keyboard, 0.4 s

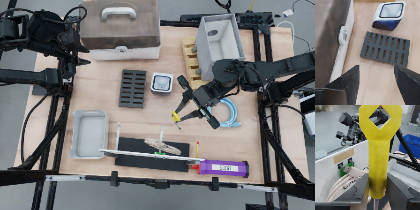R 56 635 140, -80 24 -55, -57 -5 82, 18. L -247 688 365, 63 77 12, 19 1 -98, 39. Camera 942, 0 96 27, 100 0 0

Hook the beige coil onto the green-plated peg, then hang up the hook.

R> d29 f64 s16 k2 q26 l1 x18
